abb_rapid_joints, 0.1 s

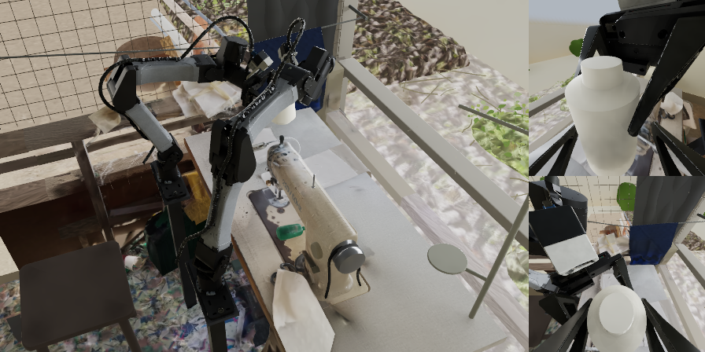R joints 27 109 123 -59 -55 -39, 339 97 376, -1 91 -41, 100 1 -1, 61. L joints 2 65 56 -11 56 17, 325 102 332, 56 -81 -20, -82 -57 -1, 93. Camera -159 -1008 1100, 28 69 -66, 93 -37 0
T_ROB_R: MoveAbsJ [26.8,109.2,122.8,-59.1,-54.6,-38.9], vmax, fine, tool0;
T_ROB_R: g_MoveTo 61.2;
T_ROB_L: MoveAbsJ [1.9,65.5,55.9,-10.6,55.8,17.4], vmax, fine, tool0;
T_ROB_L: g_MoveTo 93.2;

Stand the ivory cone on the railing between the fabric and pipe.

T_ROB_R: g_MoveTo 51.2;
T_ROB_L: MoveAbsJ [0.2,67.3,54.9,-6.2,52.4,14.4], vmax, fine, tool0;
